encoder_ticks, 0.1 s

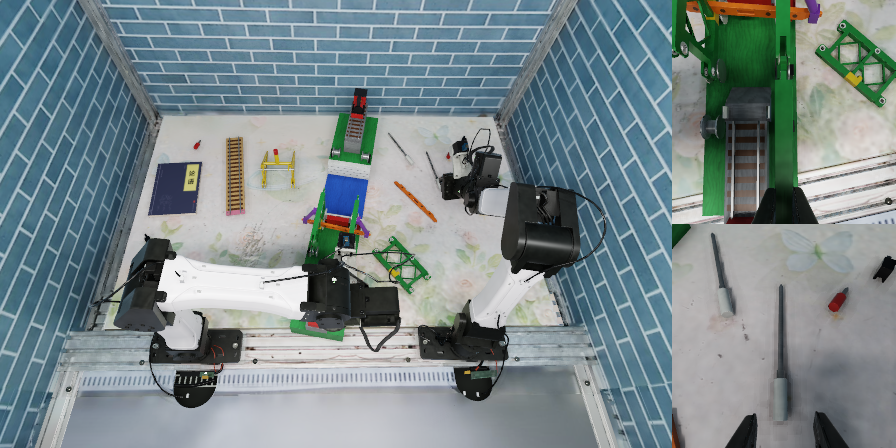R joints -9 102 47 14 -14 -12, 444 -333 61, 75 12 -65, 16 -99 -1, 36. L joints -90 96 83 -71 -30 -78, 81 -18 182, 51 -11 -85, -19 -98 2, 11. Camera -171 13 890, 49 -3 -87, -1 -100 2
1946,3207,2580,2203,1893,1914,36,1019,3138,2994,1246,1701,1156,11

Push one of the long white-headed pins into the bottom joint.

1949,3208,2578,2204,1894,1917,36,1019,3138,2994,1246,1701,1156,0
